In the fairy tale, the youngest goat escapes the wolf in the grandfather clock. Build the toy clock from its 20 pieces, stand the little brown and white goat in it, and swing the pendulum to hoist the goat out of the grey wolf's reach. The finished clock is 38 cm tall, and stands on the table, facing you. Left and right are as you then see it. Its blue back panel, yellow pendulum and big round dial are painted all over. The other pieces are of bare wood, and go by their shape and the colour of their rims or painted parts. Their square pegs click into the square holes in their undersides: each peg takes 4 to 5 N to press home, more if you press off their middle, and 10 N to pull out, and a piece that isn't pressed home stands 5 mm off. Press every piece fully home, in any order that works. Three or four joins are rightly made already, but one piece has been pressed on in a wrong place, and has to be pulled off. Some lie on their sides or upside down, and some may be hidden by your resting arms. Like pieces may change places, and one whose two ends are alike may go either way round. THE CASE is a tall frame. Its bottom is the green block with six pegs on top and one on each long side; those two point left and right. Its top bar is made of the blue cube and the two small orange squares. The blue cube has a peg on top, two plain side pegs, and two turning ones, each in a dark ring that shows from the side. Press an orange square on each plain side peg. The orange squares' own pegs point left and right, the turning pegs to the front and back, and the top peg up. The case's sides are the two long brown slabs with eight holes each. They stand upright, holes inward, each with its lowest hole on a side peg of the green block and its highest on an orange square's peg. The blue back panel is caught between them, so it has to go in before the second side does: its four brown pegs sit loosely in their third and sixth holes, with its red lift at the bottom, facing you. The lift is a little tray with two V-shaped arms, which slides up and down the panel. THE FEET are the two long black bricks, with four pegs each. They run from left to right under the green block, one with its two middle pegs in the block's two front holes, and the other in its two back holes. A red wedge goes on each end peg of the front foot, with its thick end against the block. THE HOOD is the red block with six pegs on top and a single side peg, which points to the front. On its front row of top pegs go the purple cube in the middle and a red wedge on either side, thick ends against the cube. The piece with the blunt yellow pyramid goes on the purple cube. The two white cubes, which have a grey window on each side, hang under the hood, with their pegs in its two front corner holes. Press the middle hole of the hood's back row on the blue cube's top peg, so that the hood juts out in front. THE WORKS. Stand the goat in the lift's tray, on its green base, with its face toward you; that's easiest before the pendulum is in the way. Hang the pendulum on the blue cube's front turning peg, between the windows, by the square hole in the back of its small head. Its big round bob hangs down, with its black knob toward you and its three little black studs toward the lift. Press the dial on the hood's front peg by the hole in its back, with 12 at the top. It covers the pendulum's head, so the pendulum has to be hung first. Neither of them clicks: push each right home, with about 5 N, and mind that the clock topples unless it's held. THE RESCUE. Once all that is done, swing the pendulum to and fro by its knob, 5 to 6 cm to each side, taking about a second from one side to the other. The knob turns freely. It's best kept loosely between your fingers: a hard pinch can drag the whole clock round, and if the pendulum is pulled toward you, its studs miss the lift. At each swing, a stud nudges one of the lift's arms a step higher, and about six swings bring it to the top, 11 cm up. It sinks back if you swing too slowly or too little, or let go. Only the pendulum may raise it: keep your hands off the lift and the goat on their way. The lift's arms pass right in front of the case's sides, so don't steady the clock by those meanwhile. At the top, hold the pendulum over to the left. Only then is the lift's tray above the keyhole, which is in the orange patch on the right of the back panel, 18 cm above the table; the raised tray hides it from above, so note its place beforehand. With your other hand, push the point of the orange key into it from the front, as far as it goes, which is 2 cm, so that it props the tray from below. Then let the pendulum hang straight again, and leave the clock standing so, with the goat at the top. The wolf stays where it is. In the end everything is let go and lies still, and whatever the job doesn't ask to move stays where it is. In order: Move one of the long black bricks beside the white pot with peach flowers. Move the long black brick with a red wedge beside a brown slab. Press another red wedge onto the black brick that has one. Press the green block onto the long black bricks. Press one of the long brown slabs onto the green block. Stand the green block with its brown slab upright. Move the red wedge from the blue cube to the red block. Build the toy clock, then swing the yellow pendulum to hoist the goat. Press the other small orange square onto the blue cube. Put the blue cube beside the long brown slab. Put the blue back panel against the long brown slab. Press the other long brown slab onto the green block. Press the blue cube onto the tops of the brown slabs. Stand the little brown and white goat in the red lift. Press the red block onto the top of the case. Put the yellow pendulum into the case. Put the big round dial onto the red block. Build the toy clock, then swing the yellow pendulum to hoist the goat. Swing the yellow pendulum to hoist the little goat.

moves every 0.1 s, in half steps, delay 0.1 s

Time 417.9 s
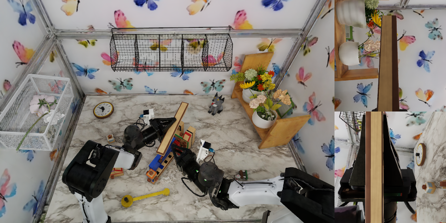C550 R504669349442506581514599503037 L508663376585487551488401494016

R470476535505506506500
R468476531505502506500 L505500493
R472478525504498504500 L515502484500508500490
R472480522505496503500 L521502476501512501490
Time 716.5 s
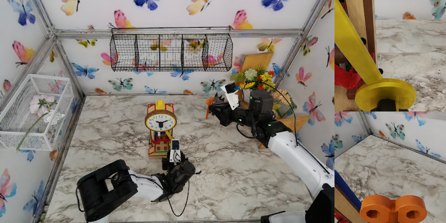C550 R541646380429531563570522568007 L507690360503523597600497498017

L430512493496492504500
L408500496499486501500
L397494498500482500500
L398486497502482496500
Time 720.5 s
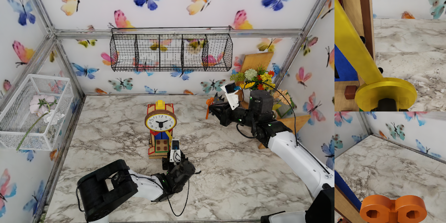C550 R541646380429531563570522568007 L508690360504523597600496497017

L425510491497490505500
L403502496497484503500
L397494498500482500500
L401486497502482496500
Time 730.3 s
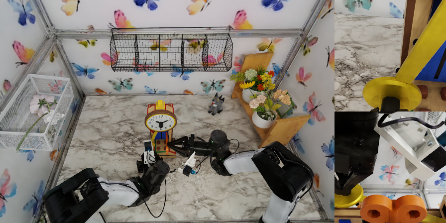C550 R499672353401498513502400499007 L480689358488523596599497513017

R501500513
R501500513
R501502513
R501504513497500500494
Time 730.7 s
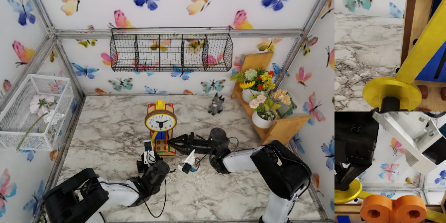C550 R499671355401497514502400499007 L480689358488523596599497513017

R499504511
R501502507
hold
hold
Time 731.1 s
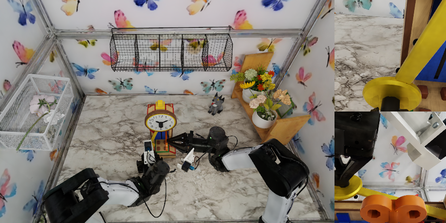C550 R499672357401497514502400499007 L480689358488523596599497513017

hold
hold
hold
hold
hold
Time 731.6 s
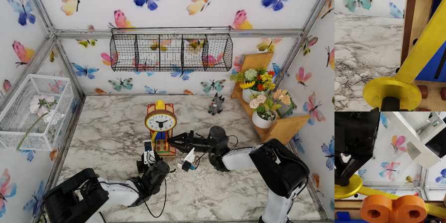C550 R499672357401498514502400499007 L480689358488523596599497513017

hold
R500500503
R501500507
R501500510
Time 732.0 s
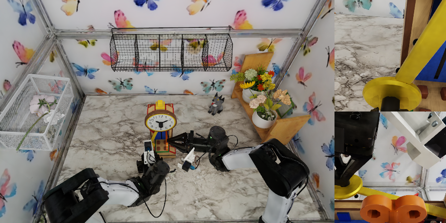C550 R499672357401498514502400500007 L480689358488523596599497513017

R499502511
R498502510
R498502510
R501502510
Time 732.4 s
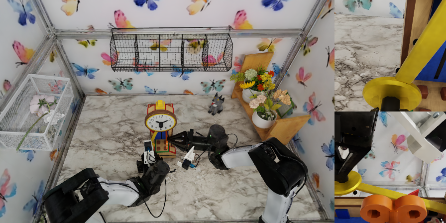C550 R499672359401497514503400500007 L480689358488523596599497513017

R501500510
R501502510
R498500510
R498502507
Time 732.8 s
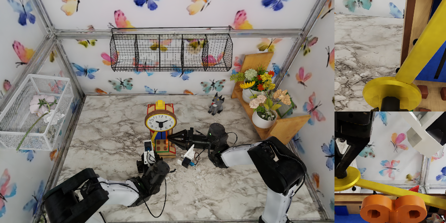C550 R499672361401497514503400500007 L480689358488523596599497513017

R500502503
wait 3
R500502503
R500502508
R499500511
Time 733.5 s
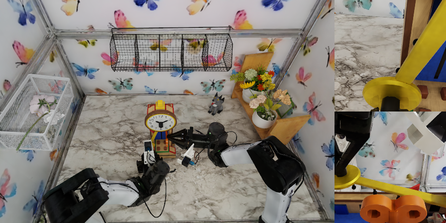C550 R499672361401498514502400500007 L480689358488523596599497513017

R499500511
R498500513
R498500515
R498500515
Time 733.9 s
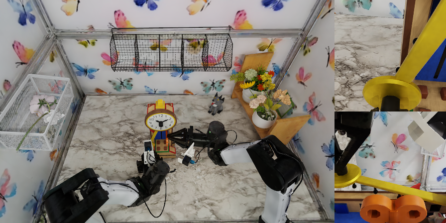C550 R499672362401498513502400500007 L480689358488523596599497513017

R499500514
R498500510
R498500507
hold
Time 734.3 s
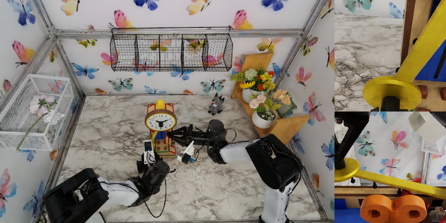C550 R499672364401498513502400500007 L480689358488523596599497513017

hold
hold
R500500506
R498500507
R500500506
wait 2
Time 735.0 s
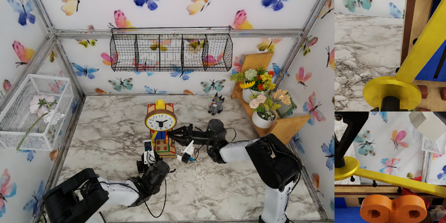C550 R499672365401498513502400500007 L480689358488523596599497513017

hold
R499500501501500499514
R499500501501500499512
R499500501501500499509
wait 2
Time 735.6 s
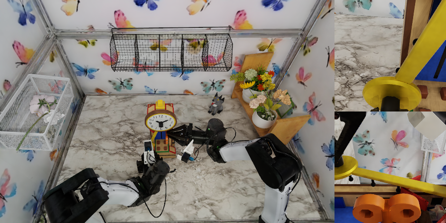C550 R499671365401498513502400500018 L480689358488523596599497513017

hold
hold
hold
R520494493
